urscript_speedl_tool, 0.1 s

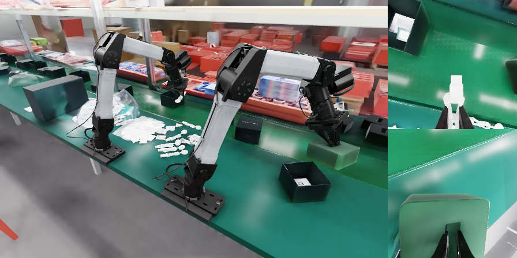R 431 377 540, 40 86 -31, 50 -49 -72, 12. L -70 417 1049, 19 89 42, 95 -5 -32, 14. Camera 545, -1 52 86, 100 1 0

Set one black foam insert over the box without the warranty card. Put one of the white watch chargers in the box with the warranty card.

speedl(in_tool([-0.075, -0.003, -0.016, -0.07, -0.23, 0.29]), a=5) # right
rq_move(204) # right
speedl(in_tool([0.101, -0.075, 0.037, 0.15, 0.00, -0.27]), a=5) # left
rq_move(255) # left
